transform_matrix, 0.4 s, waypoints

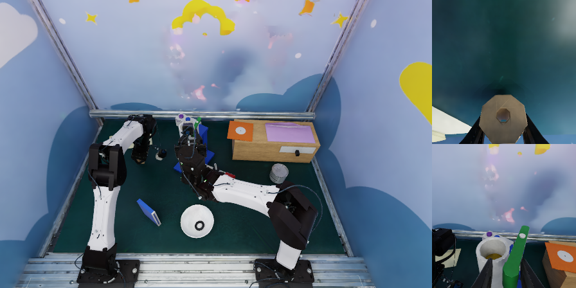R 380 25 318, 100 5 -1, 6 -100 2, 31. L 466 298 37, -1 31 -95, -100 -1 1, 40. Camera -131 -47 880, 63 -2 -77, -1 -100 2
right matrix: 0.009 0.055 0.998 0.380 0.016 -0.998 0.055 0.025 1.000 0.015 -0.009 0.318; gripper: 0.031
left matrix: 0.003 -1.000 -0.007 0.466 -0.949 -0.005 0.315 0.298 -0.315 0.006 -0.949 0.037; gripper: 0.040

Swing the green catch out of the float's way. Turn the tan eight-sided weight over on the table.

right matrix: 0.011 0.023 1.000 0.382 0.019 -1.000 0.023 0.030 1.000 0.019 -0.011 0.318
left matrix: 0.105 -0.981 0.161 0.444 -0.978 -0.072 0.197 0.280 -0.182 -0.178 -0.967 0.106; gripper: 0.029
